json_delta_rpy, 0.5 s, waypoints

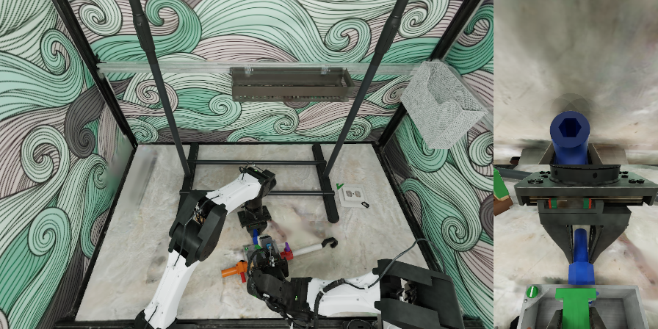R 217 17 70, 83 23 -50, 26 -96 0, 17. L 300 33 27, -28 -7 -96, 26 -97 0, 20. Camera -52 74 844, 63 -1 -78, -1 -100 1

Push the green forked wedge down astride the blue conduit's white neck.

{"right": {"position": {"x": 8.6, "y": -4.2, "z": -0.9}, "rotation": {"roll": -0.1, "pitch": 1.0, "yaw": -1.0}, "grip": 0.00}, "left": {"position": {"x": -1.4, "y": 0.4, "z": -0.8}, "rotation": {"roll": 0.0, "pitch": 0.3, "yaw": 0.0}, "grip": 0.00}}
